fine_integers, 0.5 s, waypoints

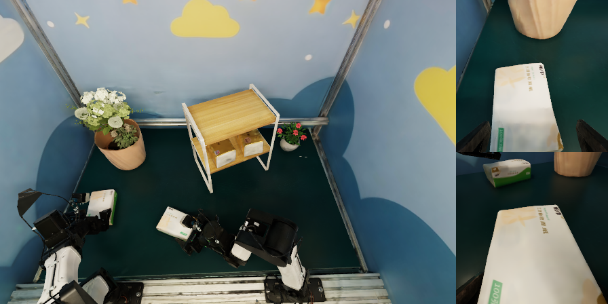R 206 77 31, 45 81 -37, 88 -48 0, 91. L 255 405 86, 82 0 -57, 0 -100 1, 92. Camera -96 -52 893, 62 -4 -79, -3 -100 3
20580,7699,3090,-19034,-11276,-12899,9143,25513,40519,8647,27787,143,14507,9180

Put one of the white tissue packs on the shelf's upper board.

20437,7357,1854,-19004,-11144,-13037,5530,25516,40514,8654,27770,124,14522,9180
